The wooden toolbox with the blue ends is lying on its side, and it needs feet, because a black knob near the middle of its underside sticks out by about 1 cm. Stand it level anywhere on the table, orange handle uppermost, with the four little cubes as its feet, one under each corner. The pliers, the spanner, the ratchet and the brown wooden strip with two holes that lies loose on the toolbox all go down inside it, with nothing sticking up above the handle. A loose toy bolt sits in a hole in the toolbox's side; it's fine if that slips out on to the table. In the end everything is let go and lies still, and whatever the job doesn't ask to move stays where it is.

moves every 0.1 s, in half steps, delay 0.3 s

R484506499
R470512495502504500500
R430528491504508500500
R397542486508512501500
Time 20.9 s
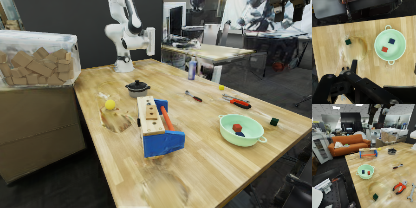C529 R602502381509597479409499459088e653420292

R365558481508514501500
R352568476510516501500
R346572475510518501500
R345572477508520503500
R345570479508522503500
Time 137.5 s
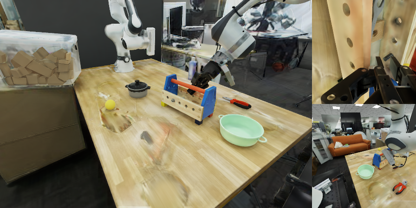C529 R540577421432571481443433453019e634453360

R525464510
R531460513
R535458515
R554456523499494490500
R569454531498492484500
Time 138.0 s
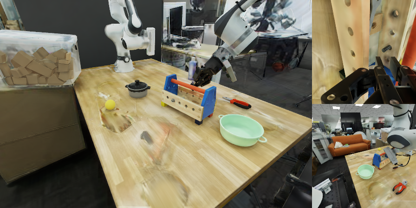C529 R542573425431570483443433453019e635451359

R601470538495490463500
R627486542493488445500
R649508544491486427500
R657522545490484417500
R660530547490484411532
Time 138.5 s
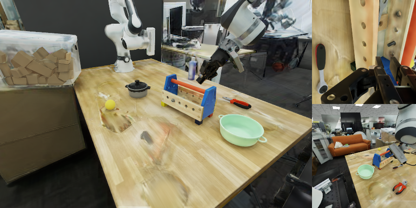C529 R555567431439577481437439452019e637448356

R662536551490484409532
R650548554490486415529
R637558555489486421520
R600568548492490439511
R569572539494492455500
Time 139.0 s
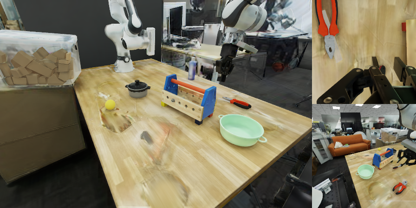C529 R586569437487595472419474448036e632449356

R538560528497494472500
R518544520498496482500
R509522515499496488500
R507506513499498490500
R505498511499498492500
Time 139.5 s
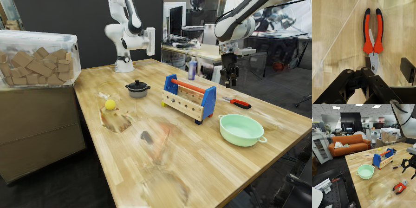C529 R602581442516594469417496445051e626461363

R505498507499498492500
R506500505499496492500
R506502505499496492500
R504502504499496492500
R502502504
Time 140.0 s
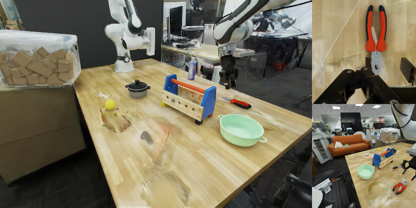C529 R603582444518593469417497445051e625463364

hold
hold
hold
hold
hold
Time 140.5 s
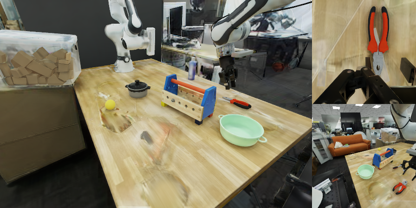C529 R603582444522592468418500443051e623465364

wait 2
R500508498
R500518498
R500538500
R500556502
R497570506
R495576512
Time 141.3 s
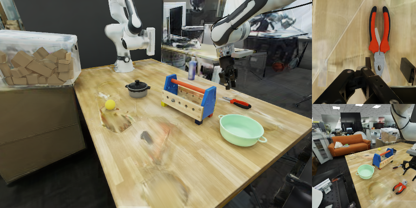C529 R603583444522592468418500443051e623466365

R495570514
R493562513504500504500
R493546513506500505500
R493534513506500505500
R493522511506502505500
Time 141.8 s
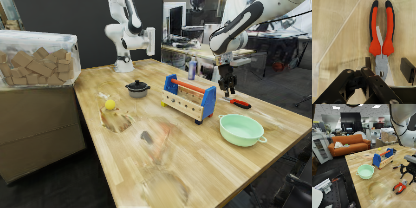C529 R604594443523591466418500443051e622471367

R493516511504502504500
R493512511504502504500
R495510510504502504500
R495510508504502504500
R495510508
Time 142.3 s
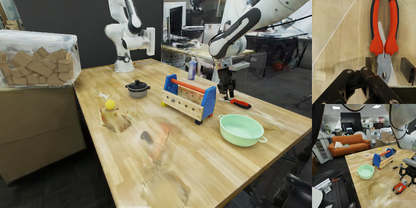C529 R604598443523591467418500443051e622474368

R495508506
R496508504
R494504499502500502460
R494502497500500502460
R496500496500500502460
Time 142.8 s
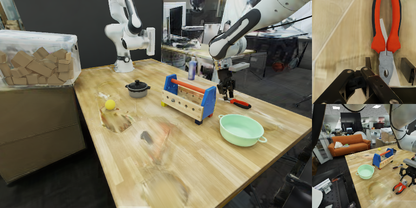C529 R604599444522592468418500443051e622475368

R498500496500500500462
R500498498500500500472
R500498496500500500477
R500498496500500500477
R500498496500500500477
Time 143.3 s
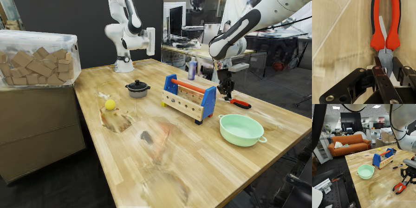C529 R603600444521592468418500443024e622475368

R500498496
R500498496
R500498496
R500498496
R500498496
R502498496
R502500496
R500500498
R500498498
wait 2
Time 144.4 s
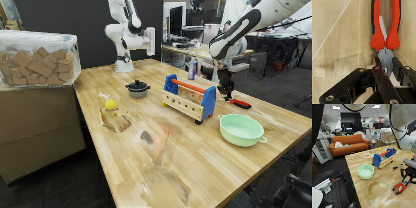C529 R603600444521593469418500443024e622475368

R502490496
R503480494
R497454492498500502490
R489426493497500506490
R460394494495500516490
R439370490490498523490
R411360488487496535490
R394358490484494541490
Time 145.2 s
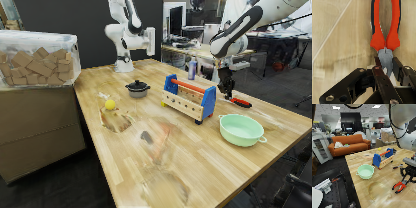C529 R602596443520593468417499444024e623472367

R380364493482494546490
R374372498481494550490
R369378504481494552490
R371382506483492555490
R369388510483492555490
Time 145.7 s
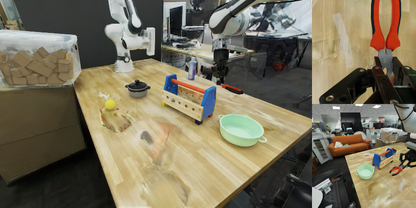C529 R583573440498593462420476446024e625463364

R366398512483494557490
R382442515485494551490
R402484517488494545490
R434538514491494531490
R459572510494496522490
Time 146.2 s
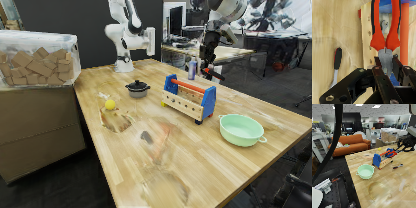C529 R556551438470583453433447448024e627465365

R473576508497496514490
R475564508499498510490
R479538510501498508490
R481520510503498506490
R487506515503498506490
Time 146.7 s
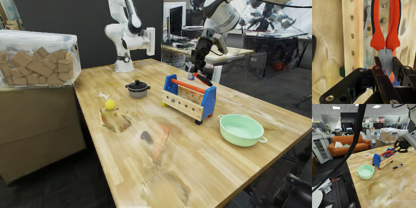C529 R545559436460575448442435451024e625474369

R490500517503498506490
R496498518503498506490
R498498518504500504490
R498498518504500504490
R498498518504500504490
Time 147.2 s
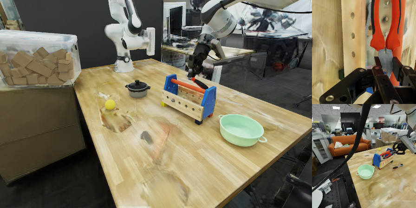C529 R542563435459575448443434451024e624476369

R499498516
R501500514
R501502510
R502504504
hold
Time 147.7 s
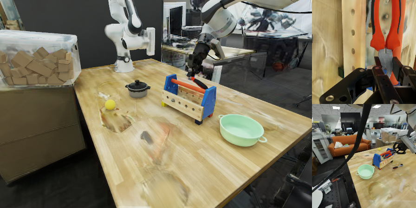C529 R542562436458575449444434450024e624477370

hold
R502498496
R502496496
R502496496
R502498496
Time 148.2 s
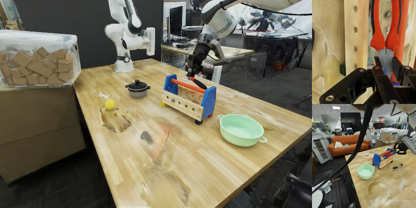C529 R542563438457575449444434450024e624478370

R502498496
R502498496
R502498496
R502498496
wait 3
R496502496
R495506493
R487514489500498500490
R483522484
R480530482
R480536482
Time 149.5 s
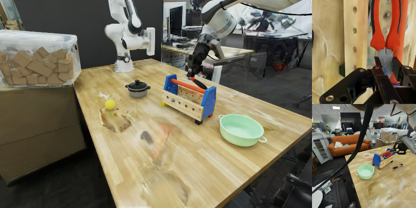C529 R542563437457575449444434450024e624478370

R479538486
R481538490
R481536492
R481536492
R479534492
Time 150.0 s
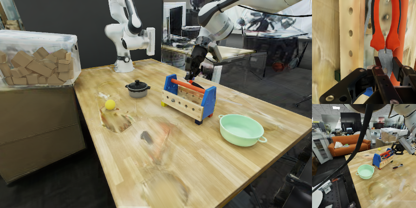C529 R539566433459574447445434450024e622479369

R477534490
R479534492
R479534492
R481534492
R481534492
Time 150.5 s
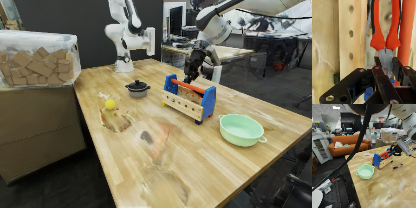C529 R537570431459574447444434450024e621480369

R482532494
R482528496
R484524497
R486520499
R488516501
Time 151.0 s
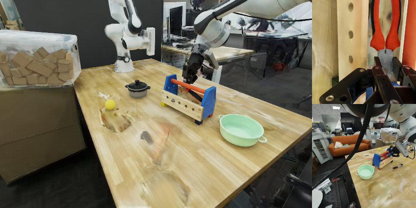C529 R535574429459574447444434450024e620480369

R490514501
R490514503504502502514
R492514503
R492514503
R492512501502502502496
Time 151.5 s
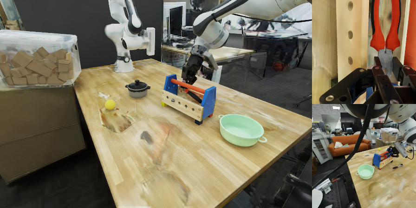C529 R534575429459574447444434450024e620481369

R492512501
R492512501
R496510500
R502504498
R506496501
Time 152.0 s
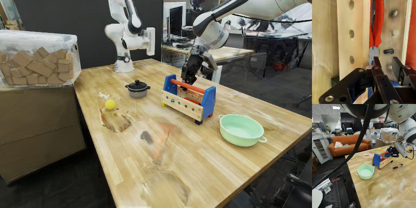C529 R533576429458575448444434449025e620481369

R506492503
R506492503
R506494503
R506494501
R506494501
R506496501
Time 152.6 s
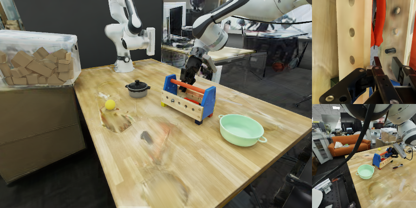C529 R532578429458575449445434450024e620481369

R506496499
R506496499
R504498498
hold
hold
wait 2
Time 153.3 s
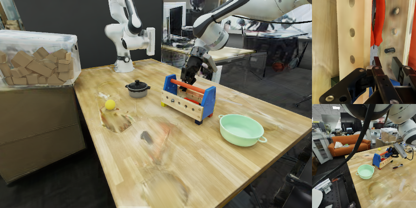C529 R533577429457574448445433450024e620481369

hold
R500500500502500500489
R500496502502500500489
R504490504502500500491
R507482509
R513476513
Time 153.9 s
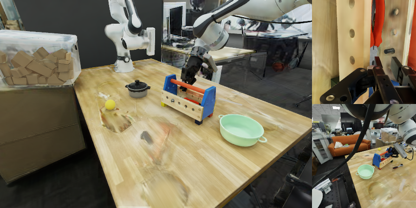C529 R533577429457574448445433450018e620481369

R519470516
R524464520
R530460523
R537458532502502496500
R540458540505504492500
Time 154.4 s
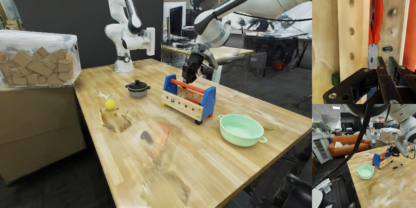C529 R534573431458575449445434449013e621480369

R545474554516510475500
R548492567528516460500
R549522581545526444500
R542544592558532433500
R535562582562534436500
